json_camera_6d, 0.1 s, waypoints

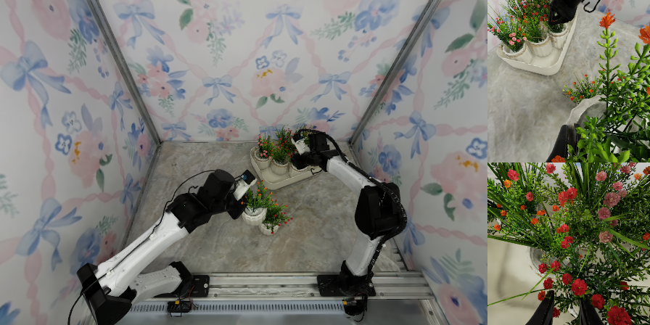R 244 -17 959, -31 0 95, 89 -36 29, 22. L 8 120 701, 60 1 80, 62 62 -48, 9. Camera 884, 0 -62 -78
{"right": {"position": [0.244, -0.017, 0.959], "rotation": [-0.337, -0.935, -0.113, 0.889, -0.356, 0.288], "gripper": 0.022}, "left": {"position": [0.008, 0.120, 0.701], "rotation": [0.503, -0.783, -0.367, 0.620, 0.622, -0.478], "gripper": 0.009}}

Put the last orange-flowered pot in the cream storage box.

{"right": {"position": [0.247, 0.024, 0.883], "rotation": [-0.397, -0.916, -0.064, 0.852, -0.394, 0.345], "gripper": 0.022}, "left": {"position": [0.036, 0.059, 0.727], "rotation": [0.521, -0.785, -0.335, 0.613, 0.617, -0.493], "gripper": 0.000}}
